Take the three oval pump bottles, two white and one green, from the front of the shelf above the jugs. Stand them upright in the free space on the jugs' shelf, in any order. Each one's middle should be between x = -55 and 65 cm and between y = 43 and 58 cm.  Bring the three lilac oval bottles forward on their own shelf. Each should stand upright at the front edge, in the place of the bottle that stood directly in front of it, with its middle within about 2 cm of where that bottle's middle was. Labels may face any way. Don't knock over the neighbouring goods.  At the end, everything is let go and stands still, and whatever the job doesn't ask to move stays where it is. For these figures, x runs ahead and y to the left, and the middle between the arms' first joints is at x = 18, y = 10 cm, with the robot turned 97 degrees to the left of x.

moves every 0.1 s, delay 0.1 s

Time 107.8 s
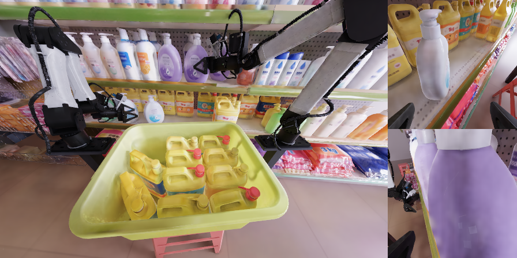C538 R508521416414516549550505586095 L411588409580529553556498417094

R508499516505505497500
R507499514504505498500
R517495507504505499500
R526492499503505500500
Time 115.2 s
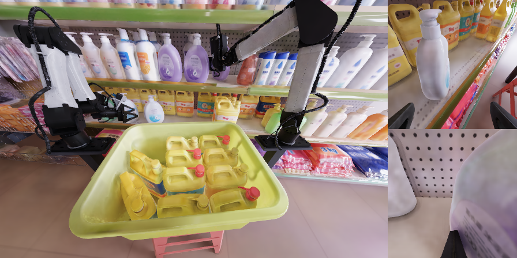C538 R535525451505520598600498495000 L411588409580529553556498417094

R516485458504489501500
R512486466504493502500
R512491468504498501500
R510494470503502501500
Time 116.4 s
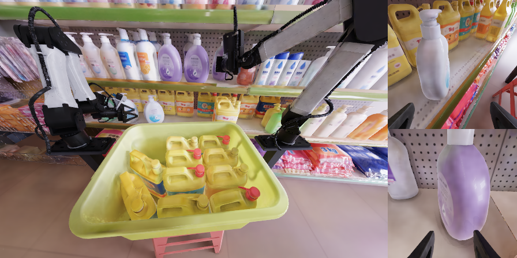C538 R543521429504515599600499496057 L411588409580529553556498417094

R512505486499503499528
R512506485499503498512
R510506488499502498500
R509506490
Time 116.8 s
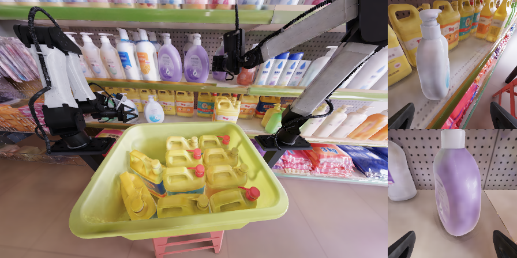C538 R544520427507514599600500493094 L411588409580529553556498417094

R508506493
R507505493
R506506493
R506506493
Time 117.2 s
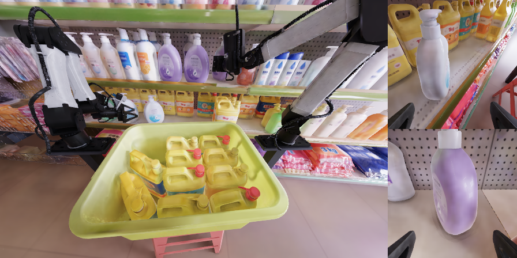C538 R544520426509514599600500491094 L411588409580529553556498417094

R505504495
R503503497
R501502499
R500502500
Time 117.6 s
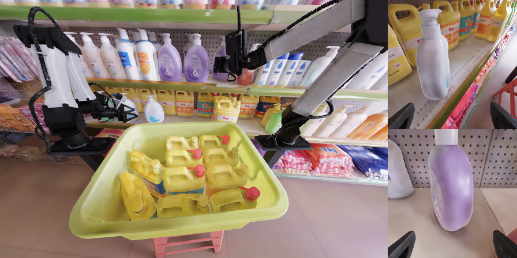C538 R546521424509514599600498492094 L411588409580529553556498417094

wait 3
R499500513500501500500
R500500526
R500500536500501500500
R498497542
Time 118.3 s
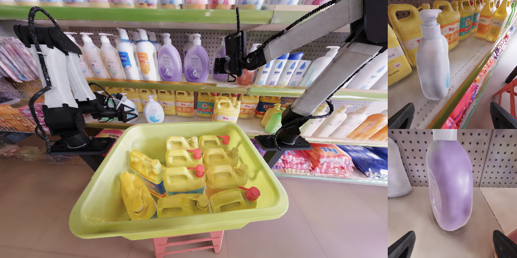C538 R547522425509515598600497491094 L411588409580529553556498417094

R494491542502499503500
R492489541503498503500
R492489538503497503500
R492491535503497502500
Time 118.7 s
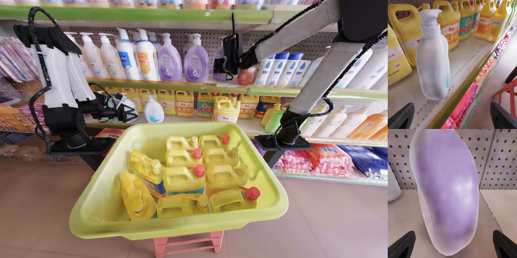C538 R549524436513518598599496488094 L411588409580529553556498417094

R492491533503497502500
R492490532503497502500
R493490525503497502500
R493490517504497502500
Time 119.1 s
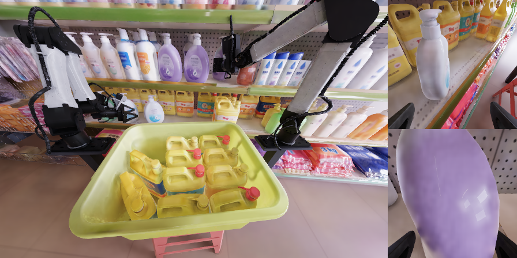C538 R549524445512519597599496488094 L411588409580529553556498417094

R493491512504498502500
R493491511504498502500
R494492511503498502460
R494492511503498502460
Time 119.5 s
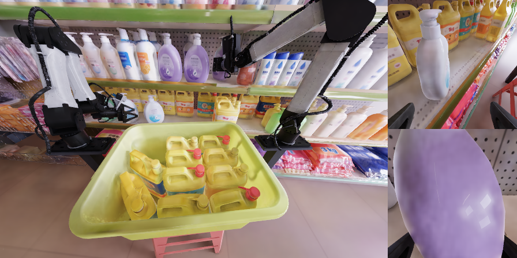C538 R548524446511518598599497490086 L411588409580529553556498417094

R497493509503500501460
R501493507503502502460
R501493504503501503460
R501493503503501503460
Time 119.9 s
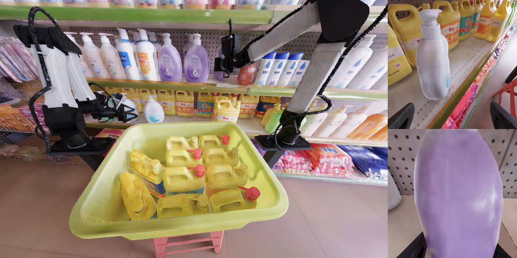C538 R547524448509518598600495491063 L411588409580529553556498417094

R501493502502501503460
R500493490502497503490
R498492479502493503490
R496492466502489503490
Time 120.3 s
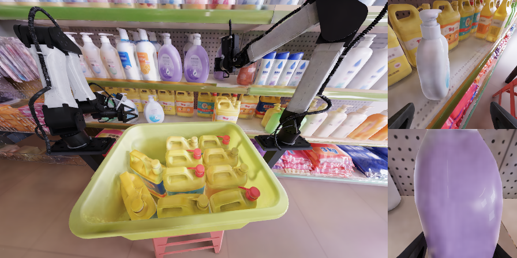C538 R547524448509517598600496492063 L411588409580529553556498417094

R495492455501485502490
R494491451501484502490
R490491451501483502490
R490490456501482502490
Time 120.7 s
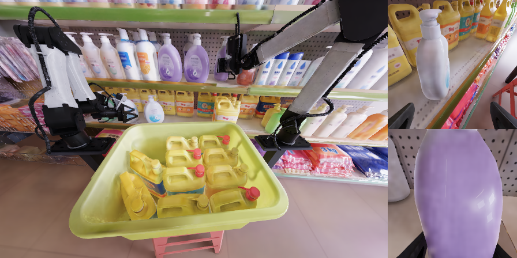C538 R547524439499517598600496502063 L411588409580529553556498417094

R491490460502482503490
R493489466502481503490
R493489470502481503490
R494489473502481503490
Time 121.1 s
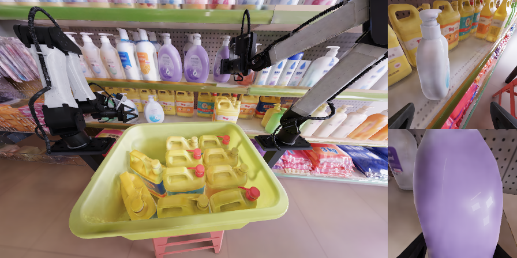C538 R547524430485519597599496516063 L411588409580529553556498417094

R495489476502481504490
R495489476503480504490
R495489477503480504490
R494489476503479503490
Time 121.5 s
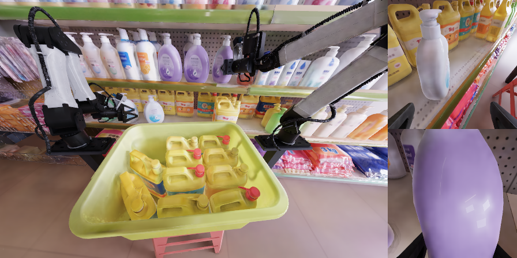C538 R547524426471519594595497530063 L411588409580529553556498417094

R494489475503479503490
R494490474503479503490
R493490473503478504490
R492489473503478504490
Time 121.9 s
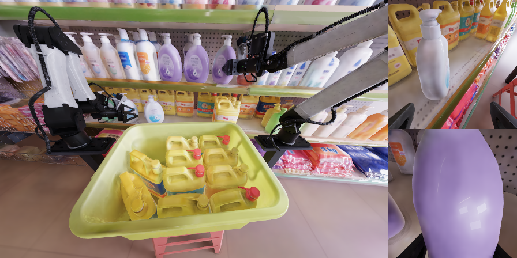C538 R548524423458520589590498543063 L411588409580529553556498417094

R492489473503478504490
R491490476503482503490
R490490475503482503490
R490490475503482504490
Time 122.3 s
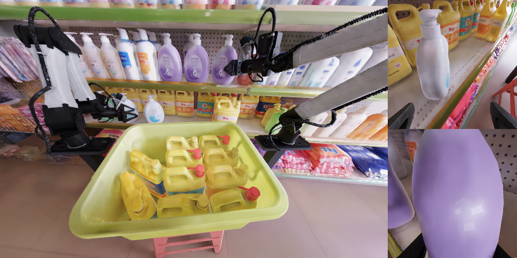C538 R549524420448521583584498554062 L411588409580529553556498417094

R491489475503482504490
R490489473503481504490
R490490473503480504490
R489490474503483504490
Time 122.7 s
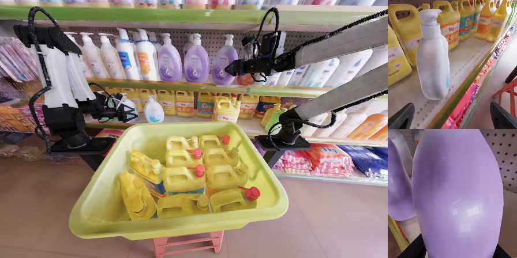C538 R549524418441521578580499560062 L411588409580529553556498417094

R489490476503486504490
R489489479503489504490
R490490480503490505490
R491490481503491505490
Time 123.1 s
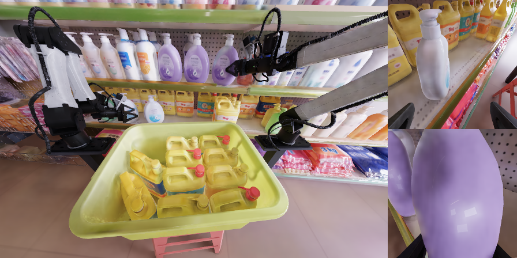C538 R549524417437521575576499565062 L411588409580529553556498417094

R491489481503491505490
R491489484503491505490
R492490489503494504490
R493490494503496503490
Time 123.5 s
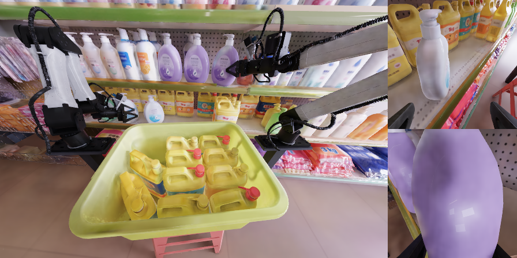C538 R549524414433520572573500568062 L411588409580529553556498417094

R495490497503498503490
R497490500503499502490
R499490501503500502490
R500490502504501502490
